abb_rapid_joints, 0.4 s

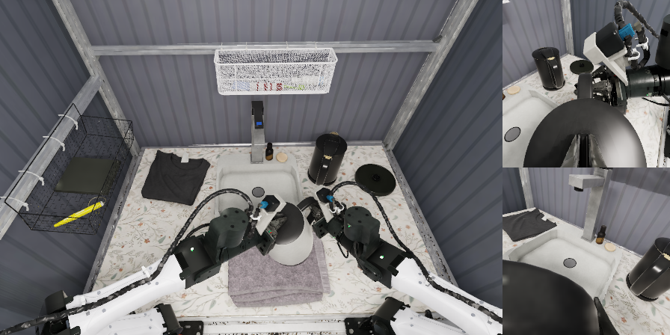R joints 37 55 32 6 9 -8, 292 -116 224, 85 45 -27, 51 -84 18, 15. L joints -57 62 50 -5 -1 -1, 209 -14 286, 54 -79 -29, -82 -57 1, 10. Camera -124 64 888, 64 -1 -77, -2 -100 -1
T_ROB_R: MoveAbsJ [37.5,54.6,32.4,5.9,8.9,-8.5], vmax, fine, tool0;
T_ROB_R: g_MoveTo 14.8;
T_ROB_L: MoveAbsJ [-57.4,62.2,50.0,-4.6,-1.4,-1.1], vmax, fine, tool0;
T_ROB_L: g_MoveTo 9.9;

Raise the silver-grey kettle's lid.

T_ROB_R: MoveAbsJ [39.4,54.5,33.6,5.5,12.6,-15.1], vmax, fine, tool0;
T_ROB_R: g_MoveTo 0.0;
T_ROB_L: MoveAbsJ [-57.3,65.3,61.2,-21.2,-0.8,-0.8], vmax, fine, tool0;
T_ROB_L: g_MoveTo 0.0;
